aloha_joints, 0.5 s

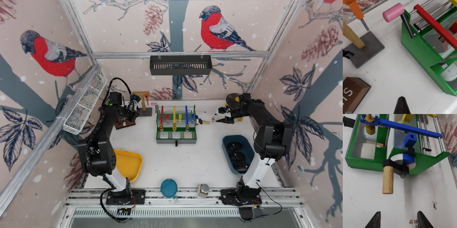R joints -8 108 91 -60 -49 -100, 407 -232 168, 24 74 -63, 94 -2 34, 44. L joints 6 94 82 -46 29 38, 413 272 193, 51 -43 -75, -64 -77 1, 0. Camera -150 55 848, 66 1 -75, 0 -100 -1
[0.109, 1.645, 1.435, -0.810, 0.505, 0.663, 0.00, -0.142, 1.881, 1.588, -1.051, -0.863, -1.744, 0.46]

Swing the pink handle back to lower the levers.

[0.109, 1.645, 1.435, -0.810, 0.505, 0.663, 0.00, -0.161, 1.867, 1.617, -1.135, -0.864, -1.804, 0.47]
